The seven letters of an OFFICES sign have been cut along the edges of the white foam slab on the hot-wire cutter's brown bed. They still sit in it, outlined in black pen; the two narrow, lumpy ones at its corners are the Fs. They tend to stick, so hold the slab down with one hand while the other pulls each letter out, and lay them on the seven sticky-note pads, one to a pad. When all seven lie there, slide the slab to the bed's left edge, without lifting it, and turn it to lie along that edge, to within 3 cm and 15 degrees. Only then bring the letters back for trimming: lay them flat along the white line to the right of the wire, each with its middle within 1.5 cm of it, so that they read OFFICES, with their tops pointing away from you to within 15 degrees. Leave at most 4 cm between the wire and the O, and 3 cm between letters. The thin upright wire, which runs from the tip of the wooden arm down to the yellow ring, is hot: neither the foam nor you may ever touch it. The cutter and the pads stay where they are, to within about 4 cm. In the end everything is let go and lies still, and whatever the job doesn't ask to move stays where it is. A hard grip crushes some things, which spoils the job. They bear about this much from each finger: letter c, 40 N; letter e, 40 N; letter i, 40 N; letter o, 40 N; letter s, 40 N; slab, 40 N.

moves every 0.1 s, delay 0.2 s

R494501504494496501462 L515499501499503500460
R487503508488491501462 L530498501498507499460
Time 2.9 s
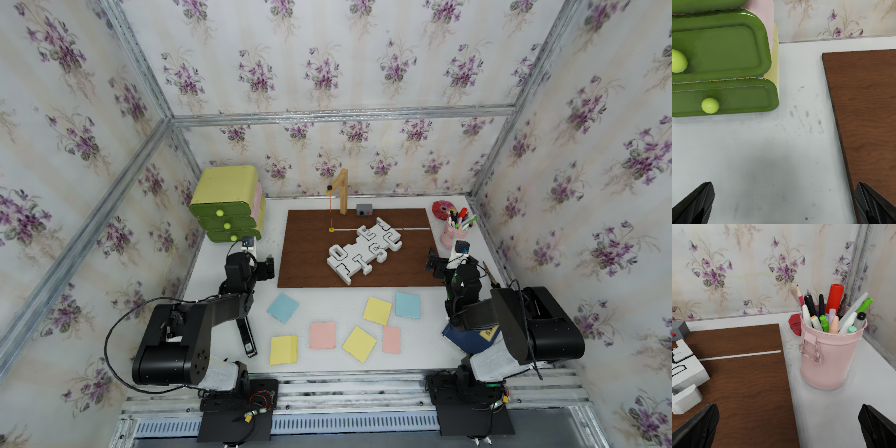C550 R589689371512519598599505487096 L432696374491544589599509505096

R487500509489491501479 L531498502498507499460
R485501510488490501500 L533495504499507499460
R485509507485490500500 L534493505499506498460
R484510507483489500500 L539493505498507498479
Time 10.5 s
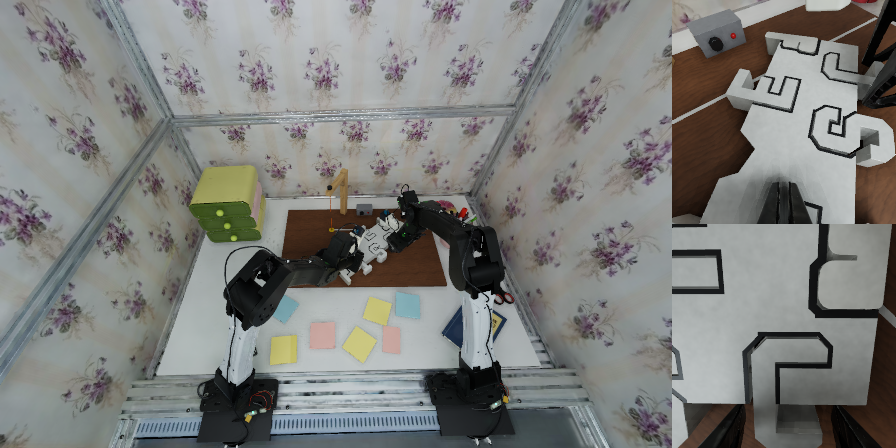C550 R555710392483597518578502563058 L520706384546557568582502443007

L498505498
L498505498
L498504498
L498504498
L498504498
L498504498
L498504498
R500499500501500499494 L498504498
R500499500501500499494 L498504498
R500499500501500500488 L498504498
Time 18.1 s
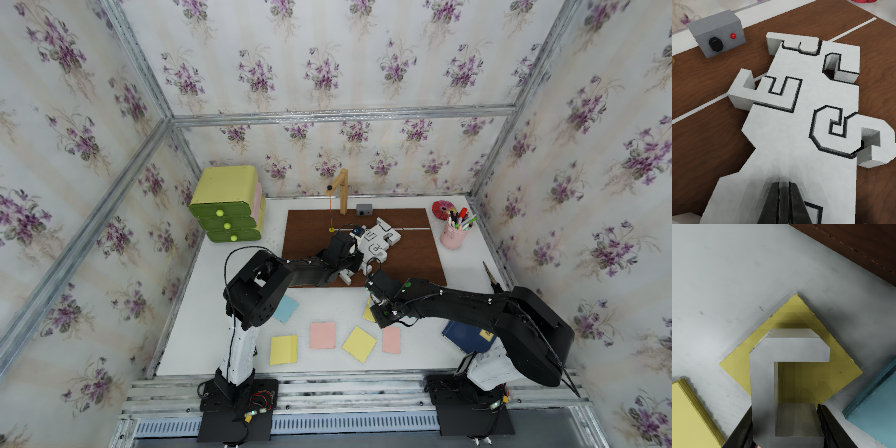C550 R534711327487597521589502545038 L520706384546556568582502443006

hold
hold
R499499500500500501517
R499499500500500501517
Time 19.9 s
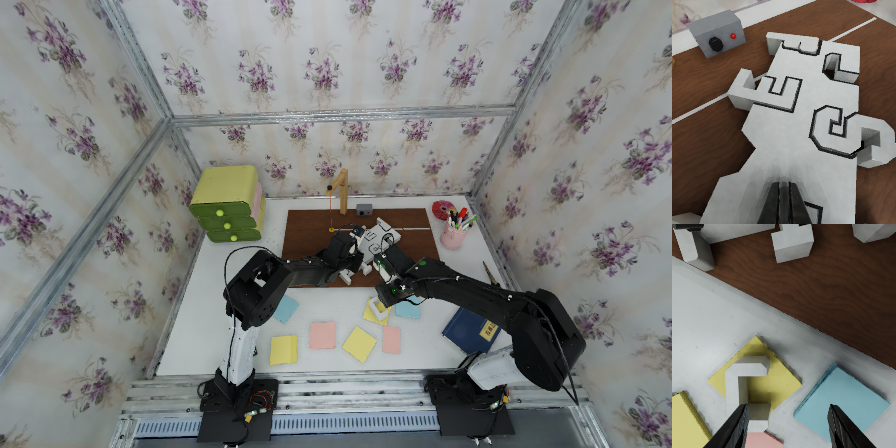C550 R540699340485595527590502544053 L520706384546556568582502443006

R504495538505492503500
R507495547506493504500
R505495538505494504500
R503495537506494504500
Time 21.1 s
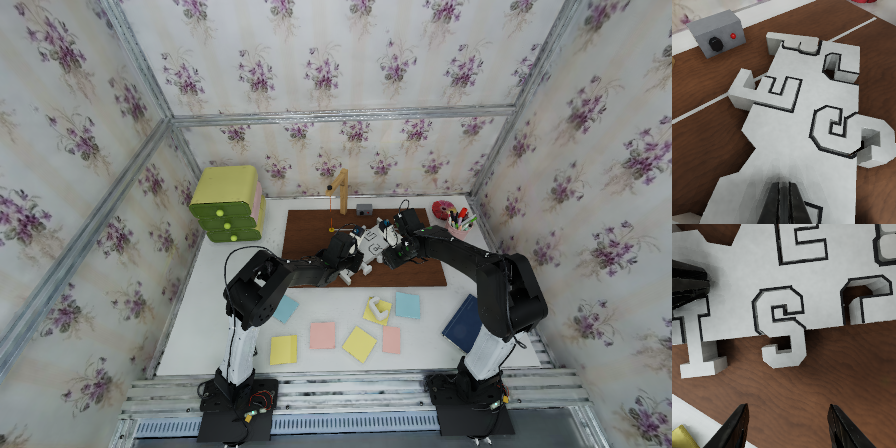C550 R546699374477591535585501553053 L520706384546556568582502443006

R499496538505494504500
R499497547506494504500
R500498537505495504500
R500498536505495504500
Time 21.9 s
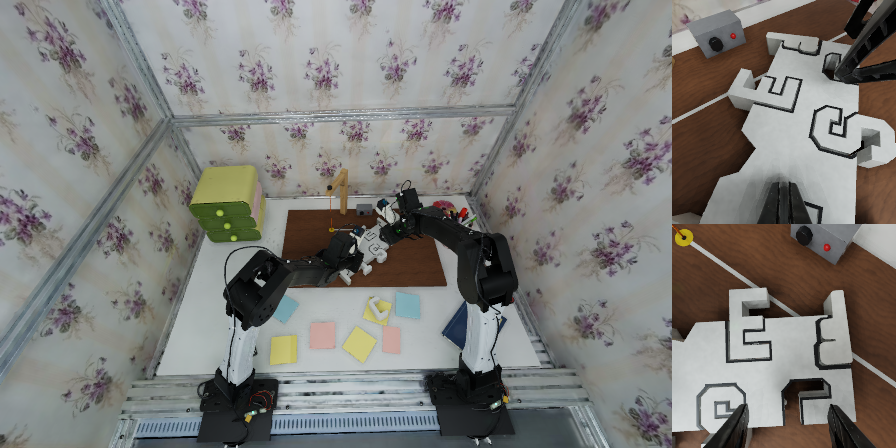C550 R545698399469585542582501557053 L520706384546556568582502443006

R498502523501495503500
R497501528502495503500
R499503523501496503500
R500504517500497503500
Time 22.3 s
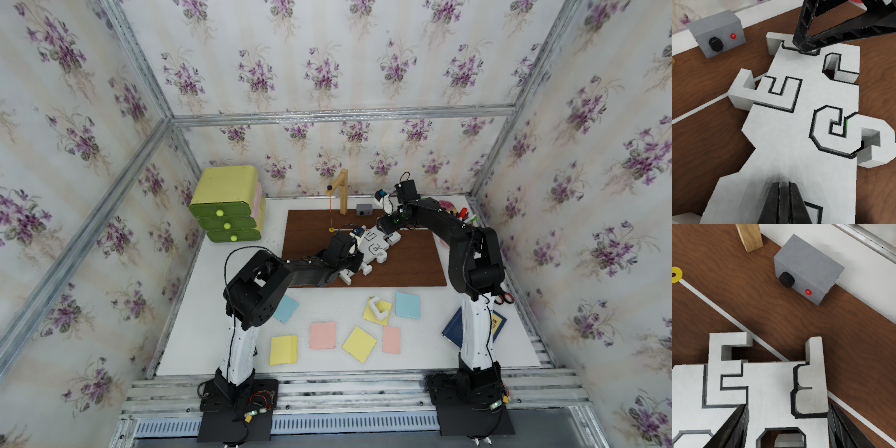C550 R543697409466583545580500560053 L520706384546556568582502443006

R501504514500497503500
R500503512500497502500
R501503511500497502500
R501504510499498502500
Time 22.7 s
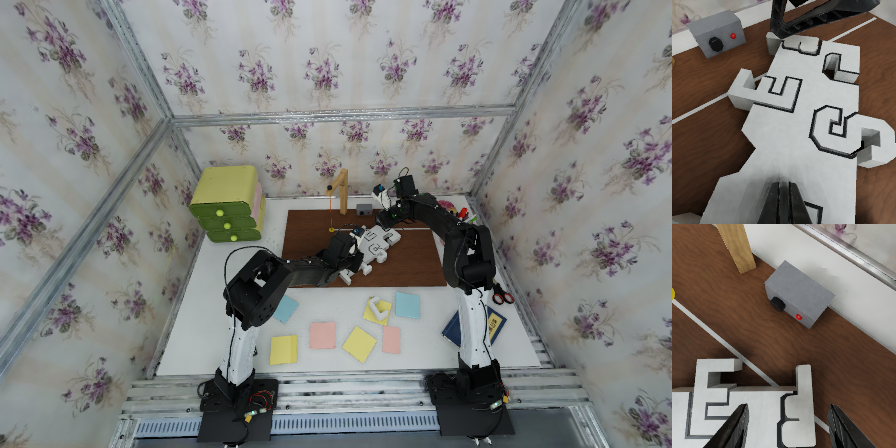C550 R542698415464581546579501561053 L520706384546556568582502443006

R501504510
R502505510499498502500
R502505508
R503505504
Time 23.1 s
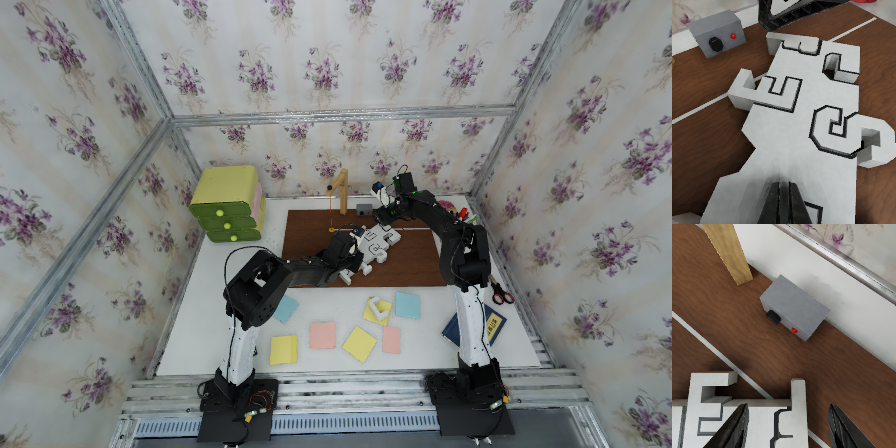C550 R541697419463580547579501562053 L520706384546556568582502443006

R503505502
R503505501
R503504501
R503504502
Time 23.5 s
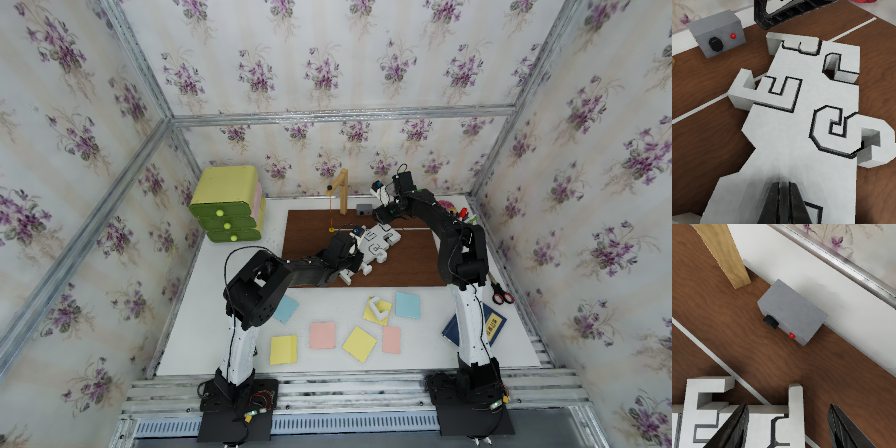C550 R541697420462580546579501562053 L520706384546556568582502443006

R503504501
R502503501
hold
hold
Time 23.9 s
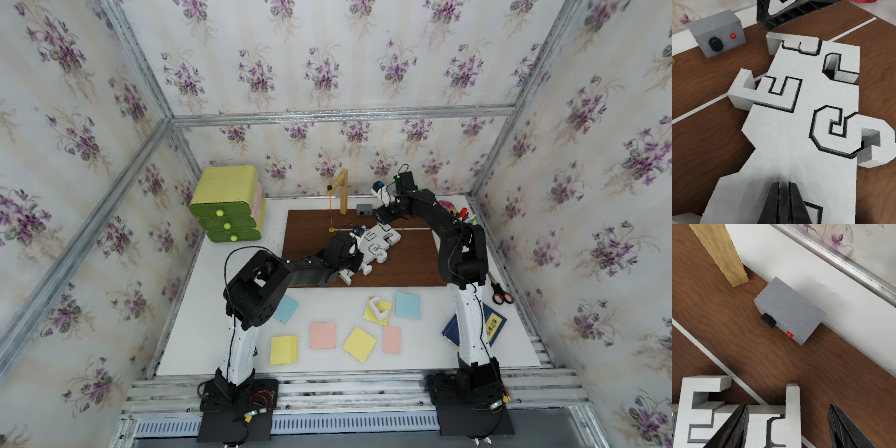C550 R542698420461580545578502563053 L520706384546556568582502443006

hold
hold
hold
R496503506501500500479
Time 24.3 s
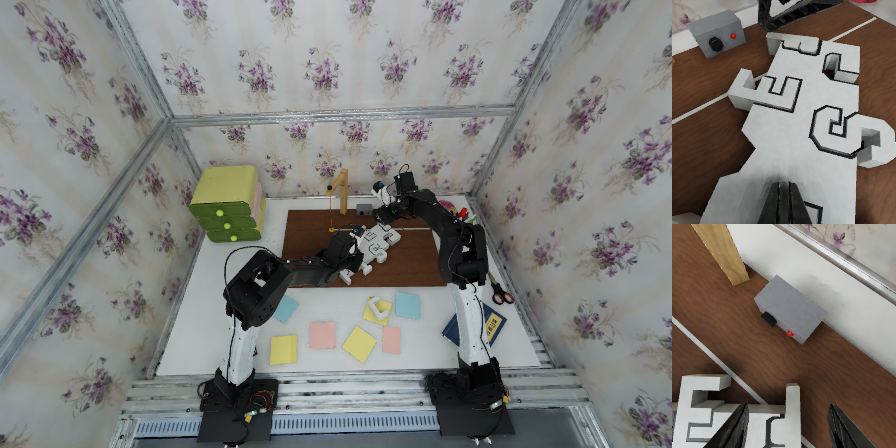C550 R542699420461580545578503563053 L520706384546556568582502443006

R492507513501501500479
R491512516500501500488
R492516513
R494514506
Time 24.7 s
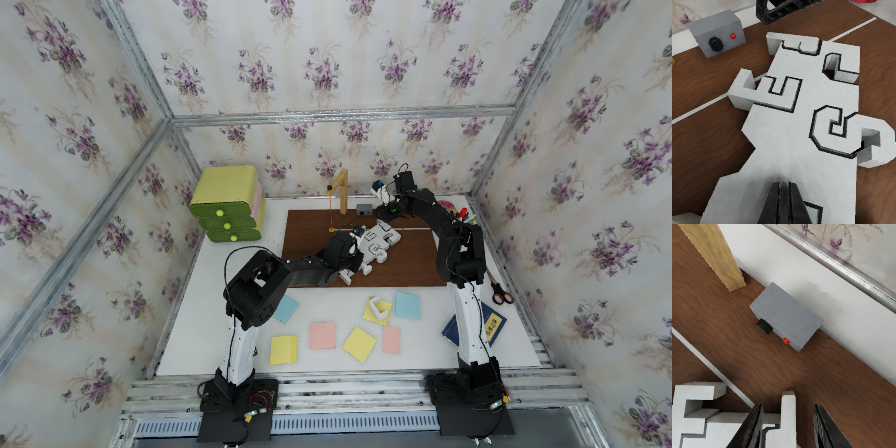C550 R541699423460579546578502563033 L520706384546556568582502443006

R495513501
R496510499
R496509499
R495508500
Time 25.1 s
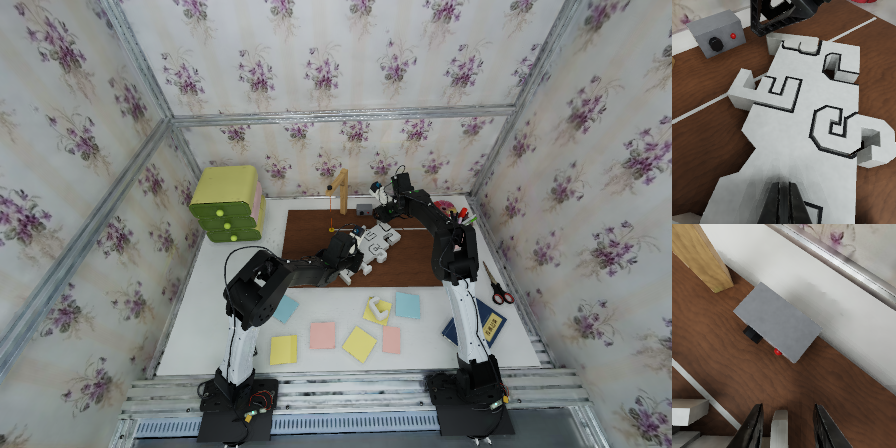C550 R541704426461580545578503563033 L520706384546556568582502443006

R495511499
R496513499
R496515498
R496517498
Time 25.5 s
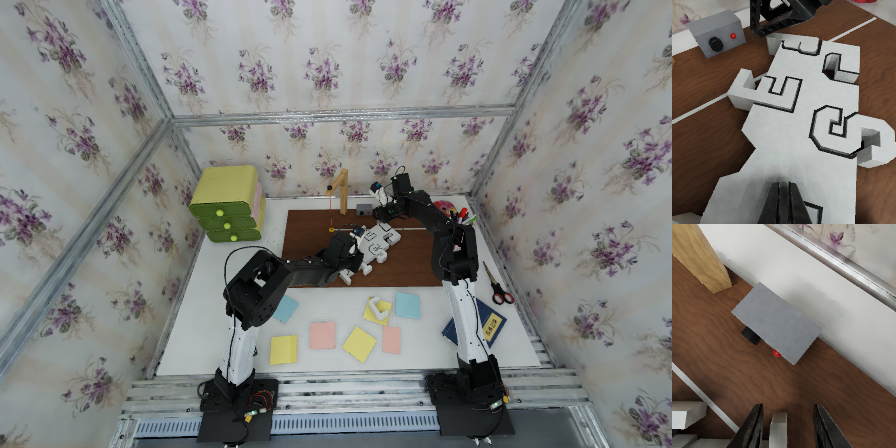C550 R541705426460580546578502563033 L520706384546556568582502443006

R496514498
R495511498
R496507498
R496507498
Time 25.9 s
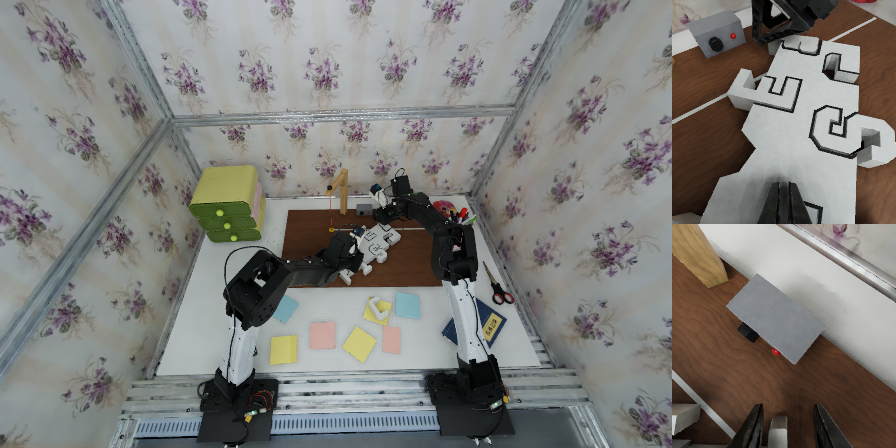C550 R541707426460580546578503563033 L520706384546556568582502443006

R496506498
R496506498
R496505498
R497502500
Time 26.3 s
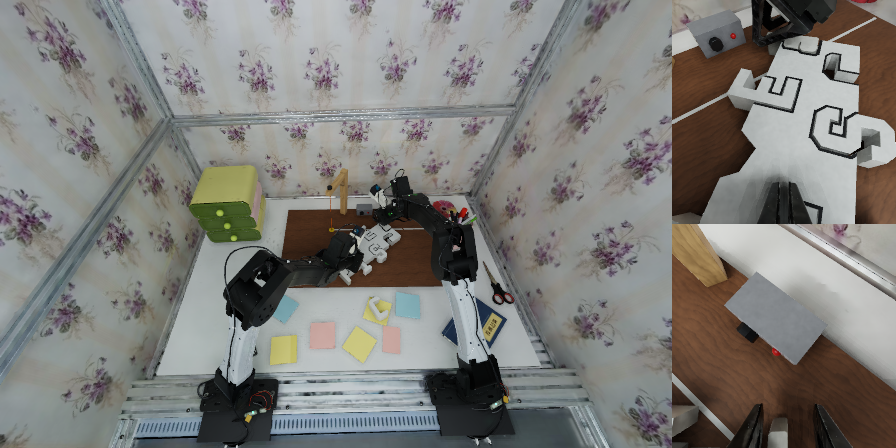C550 R540708426460580546578503563033 L520706384546556568582502443006

hold
hold
hold
hold
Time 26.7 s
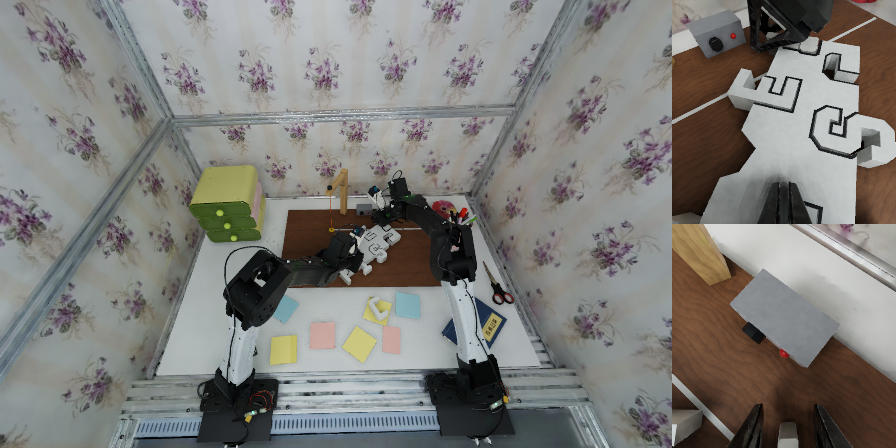C550 R539709426461580546578503562033 L520706384546556568582502443006

hold
R501500500500501500494
R501500500500501500494
R501500500500501500488
R500500499500500500488
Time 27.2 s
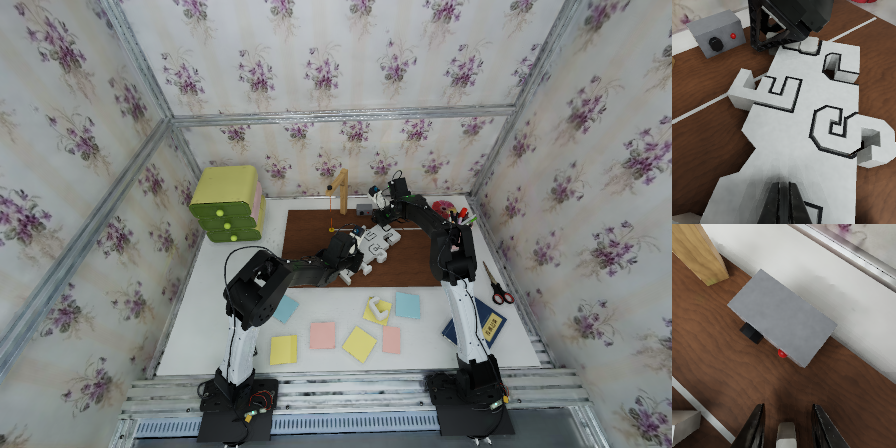C550 R539709426461580546579502562029 L520706384546556568582502443006

R500500499500500500488
R500499499500500500490
R500498500501500500493
R500498500
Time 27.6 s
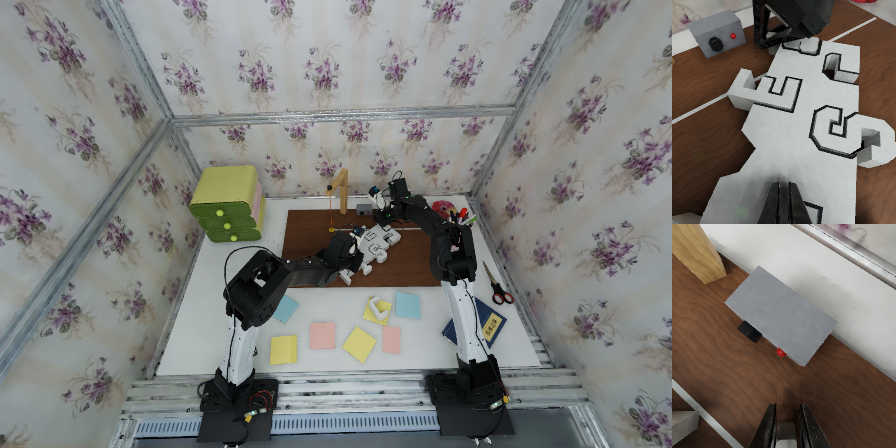C550 R539709426462580546579503562012 L520706384546556568582502443006

R500498500
R501498499
R500498498
R500487498
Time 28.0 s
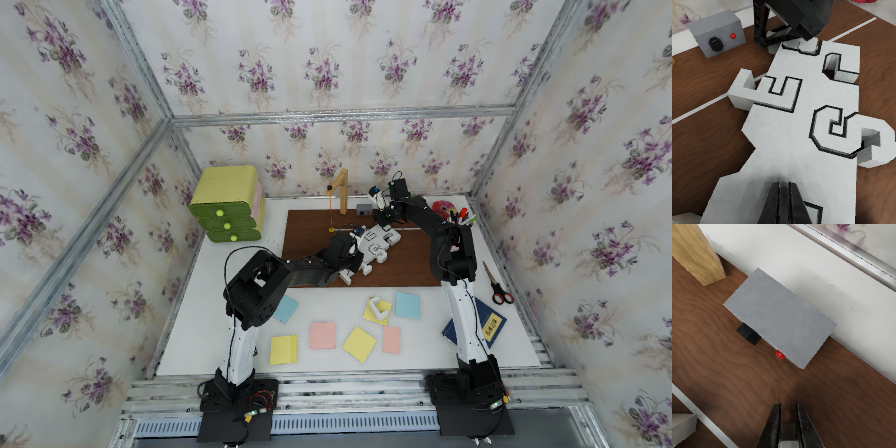C550 R539710426461580547579502561008 L520706384546556568582502443006

R501476498
R501465498
R500455499
R499458501
R500467501
R500479499
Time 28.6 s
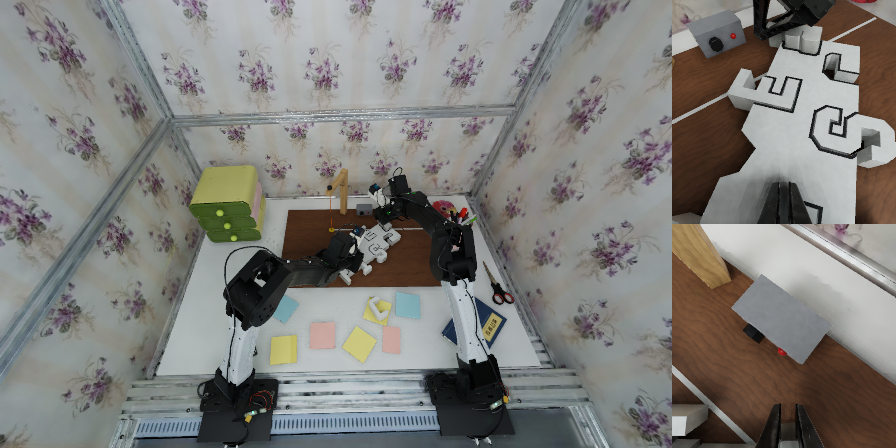C550 R539705426462581545579503561008 L520706384546556568582502443006

R500481500
R499479502
R499479504503499501500
R499479504504499501500
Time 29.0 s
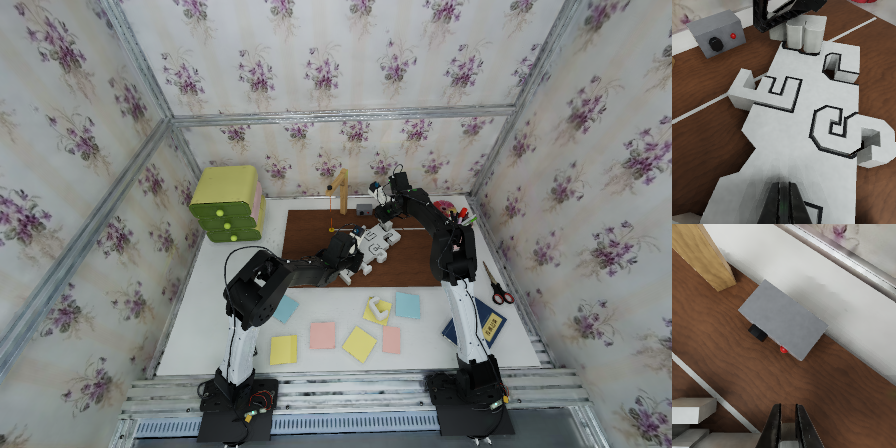C550 R540703425463582544579504561008 L520706384546556568582502443006

R499483503503500501500
R500493500
hold
R500502499
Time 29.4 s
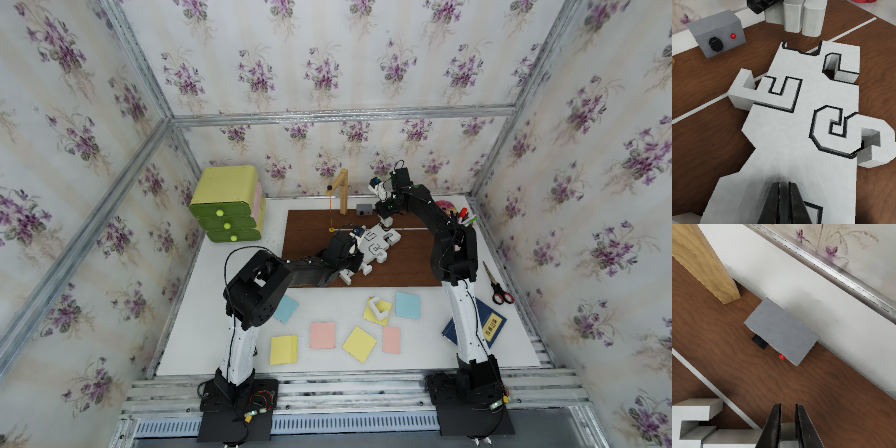C550 R539698426462580546579502561008 L520706384546556568582502443006

R500502500
R500502500
hold
hold
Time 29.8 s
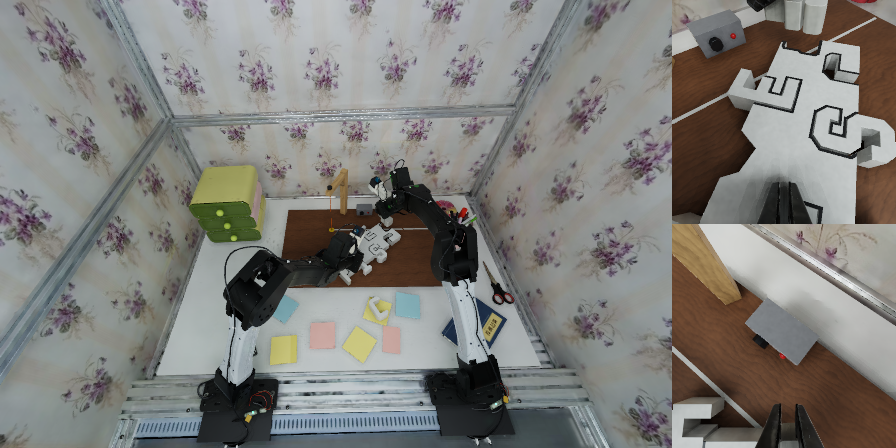C550 R539698426462580546579502561008 L520706384546556568582502443006

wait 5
R499502500
R499502500
R500495488500494500500
R500487475500488500500
R500488461500482499500
R499485455502479500500
R501487460503480500500
